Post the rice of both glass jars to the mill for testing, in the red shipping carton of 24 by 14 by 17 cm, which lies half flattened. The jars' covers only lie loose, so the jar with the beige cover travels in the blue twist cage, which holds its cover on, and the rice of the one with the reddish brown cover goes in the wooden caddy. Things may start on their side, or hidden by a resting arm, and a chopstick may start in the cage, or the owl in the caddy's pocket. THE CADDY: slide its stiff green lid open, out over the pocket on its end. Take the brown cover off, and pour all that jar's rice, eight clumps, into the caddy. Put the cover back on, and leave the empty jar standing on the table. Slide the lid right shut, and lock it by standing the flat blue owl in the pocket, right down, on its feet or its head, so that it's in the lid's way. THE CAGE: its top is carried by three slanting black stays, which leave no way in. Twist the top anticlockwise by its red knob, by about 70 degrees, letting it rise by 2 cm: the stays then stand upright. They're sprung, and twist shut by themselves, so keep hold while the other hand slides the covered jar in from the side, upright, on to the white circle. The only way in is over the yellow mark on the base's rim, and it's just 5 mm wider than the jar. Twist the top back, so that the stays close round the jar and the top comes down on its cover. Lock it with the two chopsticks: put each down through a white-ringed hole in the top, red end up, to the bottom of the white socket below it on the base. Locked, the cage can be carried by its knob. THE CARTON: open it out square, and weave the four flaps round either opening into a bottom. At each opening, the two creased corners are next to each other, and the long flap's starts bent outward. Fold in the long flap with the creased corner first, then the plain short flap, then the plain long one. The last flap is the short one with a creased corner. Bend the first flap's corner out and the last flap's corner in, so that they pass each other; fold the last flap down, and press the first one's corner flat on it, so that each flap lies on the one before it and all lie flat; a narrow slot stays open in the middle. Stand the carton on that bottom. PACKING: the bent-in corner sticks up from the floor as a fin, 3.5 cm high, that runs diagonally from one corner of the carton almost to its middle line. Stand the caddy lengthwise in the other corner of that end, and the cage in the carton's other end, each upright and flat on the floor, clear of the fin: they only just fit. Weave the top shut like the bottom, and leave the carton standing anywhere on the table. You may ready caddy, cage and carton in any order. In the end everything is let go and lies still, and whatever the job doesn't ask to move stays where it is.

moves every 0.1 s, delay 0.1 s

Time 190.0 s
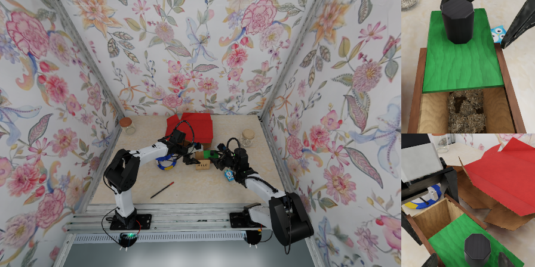C551 R516683358427534560564503577056 L500695359581559496497498400068

R497499514502504499500
R500499511501504498500
R503500509500504498500
R504500508500504498500
R504500508500504498500
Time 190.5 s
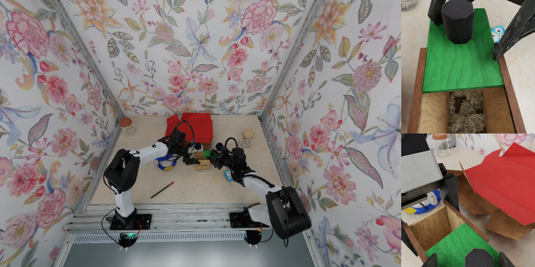C551 R514683360427532560564502577056 L499695359580559496497498400068

R504500508500504498500
R504500508500504498500
R504500508500504498500
R504500508500504498500
R503500507500503499500
R502500504
R501501502
hold
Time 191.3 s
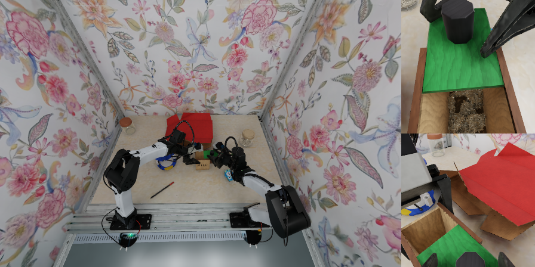C551 R514683362429532562566501575056 L499695359580559496497498400068

hold
R501500501500500499493
R501501501500501499493
R501501500500500499486
R501501500500500500486
R500501499500500500486
R500500499500499500486
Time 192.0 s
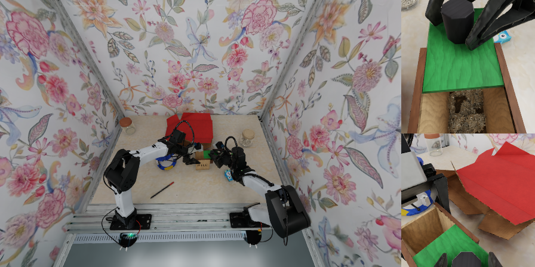C551 R515683362430532564567501574036 L499695359580559496497498400068

R500499499500499500486
R500500499500499500486
R500499499500499500487
R500500499500499500488
R500500499500500500493
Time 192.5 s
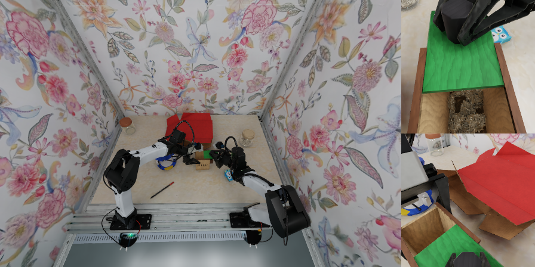C551 R514683362429532563567501574022 L499695359580559497497498400068

R500500499500500499493
R500500499500500500493
R500499499
R492497495501496501490 L505497499501502498490
R483494490501492502490 L509493498503503496490
R476492489502491503490 L510491499503503495490
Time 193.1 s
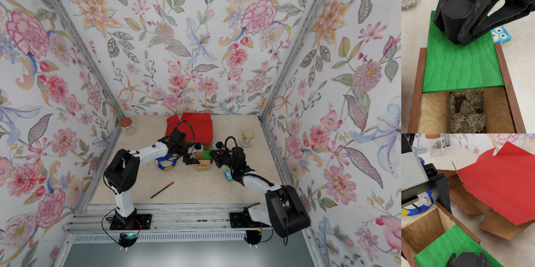C551 R514683362430532563567501574022 L499695359580559497497498400068

R470491488502490503490 L511490500503503494490
R468490488502490503490 L511490500503503494490
R469490488502490503490 L510490500504503495490
R467490488502490504490 L511490500503503495490
R464490487502489504490 L513490499502503494490
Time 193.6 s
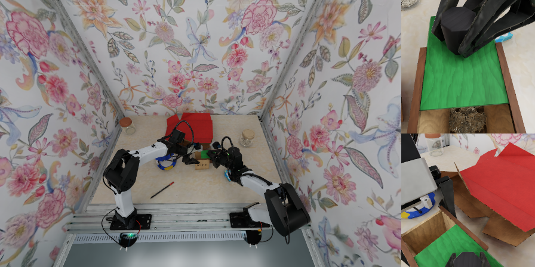C551 R510683362431533564568499574022 L498695359580560498497500400068

R463490486501488505490 L516490497502504493490
R462490484501487505490 L518489495501505493490
R462489482501486506490 L521489493501505492490
R461489481501486506490 L523488492501506491490
R459489480500485507490 L525488491500506491490
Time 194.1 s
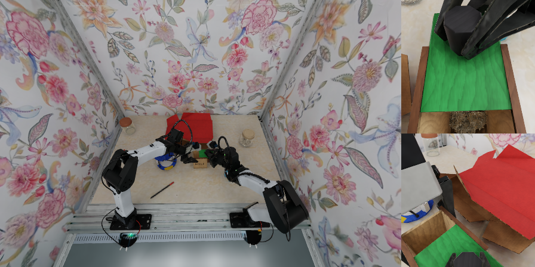C551 R508683363433533566570497572022 L496695361579562500499502400067

R457488479501484507490 L527487490501507490490
R457488478501483508490 L529486489501507490490
R457487476501482508490 L531486488501508489490
R500500500500500500490 L500500500500500500490
R500500500500500500490
